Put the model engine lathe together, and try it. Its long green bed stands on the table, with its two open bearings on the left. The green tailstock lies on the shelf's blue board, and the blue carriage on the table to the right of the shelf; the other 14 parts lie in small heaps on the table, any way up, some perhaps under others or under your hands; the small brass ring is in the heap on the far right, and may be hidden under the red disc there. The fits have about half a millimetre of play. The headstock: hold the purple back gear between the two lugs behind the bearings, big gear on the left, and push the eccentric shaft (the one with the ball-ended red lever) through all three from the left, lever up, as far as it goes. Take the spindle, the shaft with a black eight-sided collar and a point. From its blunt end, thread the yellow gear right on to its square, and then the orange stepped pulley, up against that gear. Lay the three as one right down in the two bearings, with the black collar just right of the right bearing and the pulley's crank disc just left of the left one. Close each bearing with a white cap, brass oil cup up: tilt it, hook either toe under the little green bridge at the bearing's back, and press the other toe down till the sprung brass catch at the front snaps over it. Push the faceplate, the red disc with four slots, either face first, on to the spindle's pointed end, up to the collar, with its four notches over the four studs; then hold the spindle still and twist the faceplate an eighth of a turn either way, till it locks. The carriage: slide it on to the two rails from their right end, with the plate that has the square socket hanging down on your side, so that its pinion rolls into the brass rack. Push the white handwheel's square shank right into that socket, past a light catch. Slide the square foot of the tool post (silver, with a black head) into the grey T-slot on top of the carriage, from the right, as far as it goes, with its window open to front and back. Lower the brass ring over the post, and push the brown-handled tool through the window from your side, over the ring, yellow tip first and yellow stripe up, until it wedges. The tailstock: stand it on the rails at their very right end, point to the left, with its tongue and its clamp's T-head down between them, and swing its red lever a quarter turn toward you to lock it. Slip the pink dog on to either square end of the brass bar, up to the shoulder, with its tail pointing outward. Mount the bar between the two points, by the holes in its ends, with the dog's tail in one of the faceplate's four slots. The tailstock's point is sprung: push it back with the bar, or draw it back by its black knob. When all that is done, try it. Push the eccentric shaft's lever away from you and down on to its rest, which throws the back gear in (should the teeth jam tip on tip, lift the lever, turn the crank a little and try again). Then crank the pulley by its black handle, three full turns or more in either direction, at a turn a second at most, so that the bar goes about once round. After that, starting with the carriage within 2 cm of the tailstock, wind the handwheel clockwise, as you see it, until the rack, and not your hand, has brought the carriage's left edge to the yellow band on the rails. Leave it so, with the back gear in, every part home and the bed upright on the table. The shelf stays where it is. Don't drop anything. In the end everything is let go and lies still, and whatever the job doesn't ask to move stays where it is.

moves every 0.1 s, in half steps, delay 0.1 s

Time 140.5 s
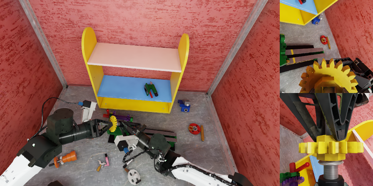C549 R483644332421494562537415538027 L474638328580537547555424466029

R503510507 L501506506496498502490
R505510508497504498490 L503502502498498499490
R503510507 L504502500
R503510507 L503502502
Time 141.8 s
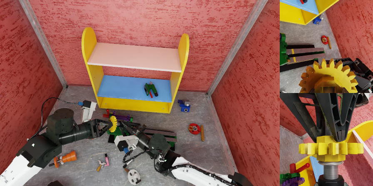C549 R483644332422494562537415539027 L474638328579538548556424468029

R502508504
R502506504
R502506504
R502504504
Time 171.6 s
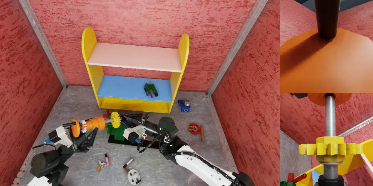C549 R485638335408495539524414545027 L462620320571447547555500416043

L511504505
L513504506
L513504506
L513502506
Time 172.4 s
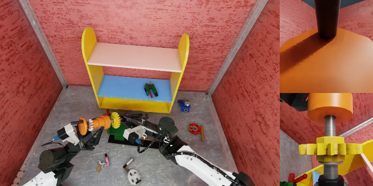C549 R485638335408495538523414545027 L467623322572448547554498416043

hold
hold
hold
hold
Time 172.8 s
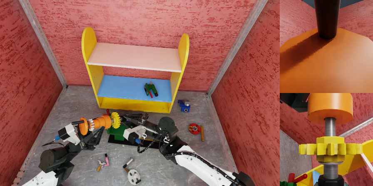C549 R485638335408495538523414545027 L467623322571448547554499416043

hold
hold
L507504504
L513510509
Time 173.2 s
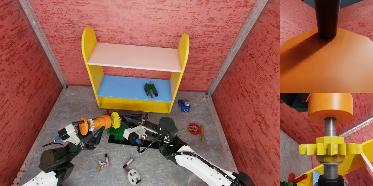C549 R485638335408495538523414545027 L467623322571448547555500417043

L513508509
L512506508
L512508508
L513508509
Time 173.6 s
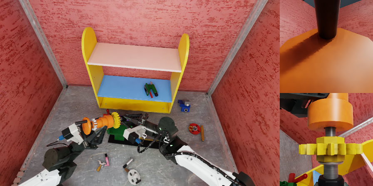C549 R485638335408495538523414545027 L469625324571447547555500417043

L515508510
L515508510
L517508511
L518510509
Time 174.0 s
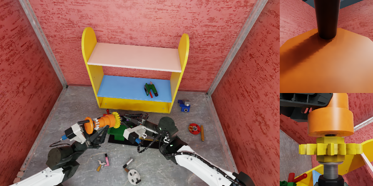C549 R485638336408495539523414545027 L471625325570446547556499417043

L516510508
R498498496 L515510507
R496498495 L513510506497502505490
R496498495 L514510504497502505490
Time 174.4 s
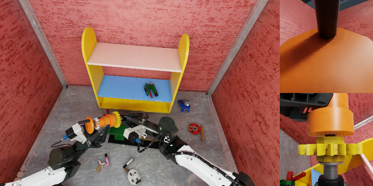C549 R486638336408495540524413544027 L471625325569445547556499417043

R496498495 L513510506497502505490
R498498496 L514510504497502508490
R498500496 L514510504497502508490
R498498496 L514510504497502508490
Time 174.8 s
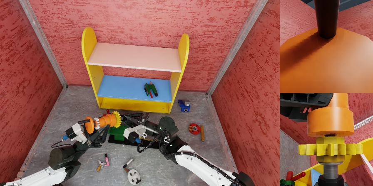C549 R486638336408495540524413544027 L471625325568444548556498417043

R498500496 L511510505497502508490
R498500496 L510510506496502507490
R498498496 L510510506496502507490
R496498495 L509510504497502505490
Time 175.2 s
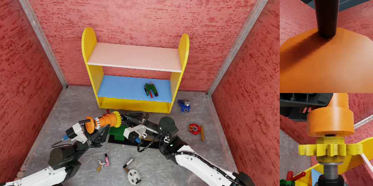C549 R486638336409495540524414545027 L471625326568445548557499418043

R497498493 L509510504497502505490
R497498493 L508510503497502505490
R497498493 L508510503497502505490
R497498493 L508512503497502505490
R497498493 L508510503497502505490
R497498493 L508510503497502505490
R497498493 L503506502498502503490
R497500493 L500500500500500500490
R497498493 L501500498500500500522
R497498493 L501500498500500500522
R497498493 L500500500500500500520
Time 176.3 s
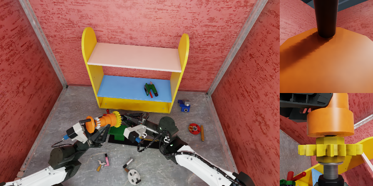C549 R485638335408496538523415547027 L473626326570446548556500417063

R506496506506502499490 L491492499
R508494510507506500490 L488490500502500494500
R508494510507506500490 L490490501500500493500
R506494509507504500490 L491490499500500493500
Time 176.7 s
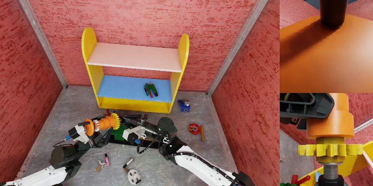C549 R484638334407496537523415547027 L473626326570447548556500417063

R506494509506504499490 L492490497
R504494505 L493490496
R504494505 L493492496
R504494505 L495494497
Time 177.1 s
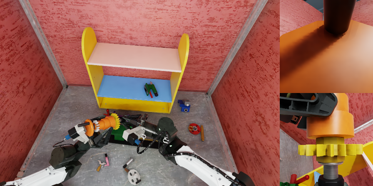C549 R484638334407496537522414545027 L473626325570446547556499417063

R504494505 L497494498
R503496502 L497498501
R502496501
R500494500
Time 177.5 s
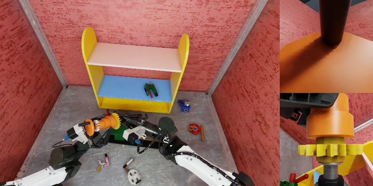C549 R485638335407496538522413545027 L472625325569445546555499417063

R500496500
R500496500
R500496500
R500496500
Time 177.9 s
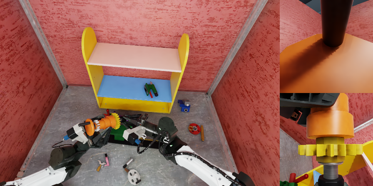C549 R485638335407496538522414545027 L472625325569444547556499417063

R500494500
R500496500
R500496500
R500496500 L493504488502504501500
R500494500 L485504479504506498500
R500496500 L487534472497512505500
R500496500 L492566469490516515500
L500562474489516517500
L510570480483518522500
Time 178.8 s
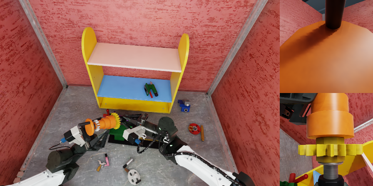C549 R485638335407496538522413545027 L469630322571447546553499415063

L522584488477520528500
L520586494476518527500
L492582502472510532500
L459572505471504534500
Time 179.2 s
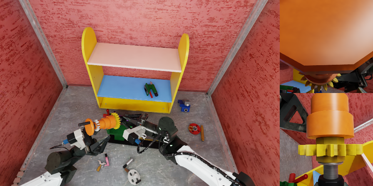C549 R485638335407496538522413545027 L470638322579459545549497413063

L460554500477502528500
L465552513472498522500
L468558534464492519500
L466548542466486516500
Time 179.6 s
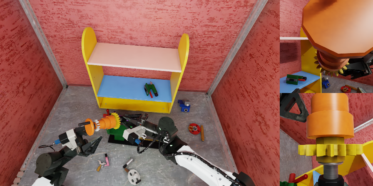C549 R485638335407496538522413545027 L461639322579466551554499416063

L464518548473482509500
L468498558477478507500
L470492562481476504500
L469500575479472503500
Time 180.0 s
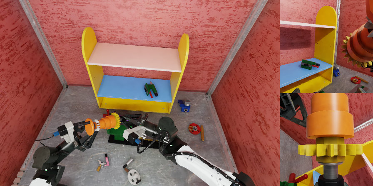C549 R485638335408496538522414545027 L454640332572476565565491425063

L470506583478468505500
L468506587480468506500
L468510587480466509500
L470518588480466509500
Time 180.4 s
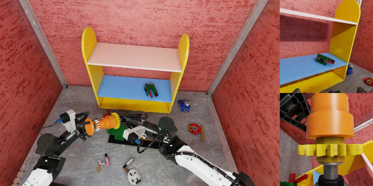C549 R485638335408496538522414545027 L451642345562487577575482436063

L473520575482468510500
L472534565479468515500
L469548556474468519500
L473562538464472522500
